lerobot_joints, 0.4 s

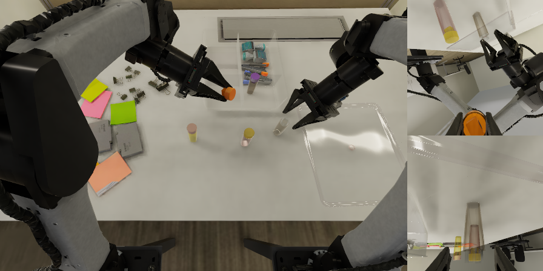R joints -9 122 93 -78 -28 58, 345 -203 73, -19 51 -84, -94 -33 1, 48. L joints -15 121 102 -77 64 -63, 342 -14 191, -26 -86 -43, 85 -42 33, 25. Camera 82 27 541, 41 1 -91, 0 -100 -1
{"right_j1.pos": -8.8, "right_j2.pos": 122.1, "right_j3.pos": 93.0, "right_j4.pos": -78.4, "right_j5.pos": -28.2, "right_j6.pos": 57.9, "right_grip.pos": 52, "left_j1.pos": -14.5, "left_j2.pos": 120.5, "left_j3.pos": 102.2, "left_j4.pos": -77.1, "left_j5.pos": 64.5, "left_j6.pos": -62.7, "left_grip.pos": 26}

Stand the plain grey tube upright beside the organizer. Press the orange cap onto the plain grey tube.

{"right_j1.pos": -9.1, "right_j2.pos": 106.2, "right_j3.pos": 84.3, "right_j4.pos": -68.8, "right_j5.pos": -32.1, "right_j6.pos": 50.6, "right_grip.pos": 53, "left_j1.pos": -14.5, "left_j2.pos": 120.5, "left_j3.pos": 102.2, "left_j4.pos": -77.1, "left_j5.pos": 64.5, "left_j6.pos": -62.7, "left_grip.pos": 0}
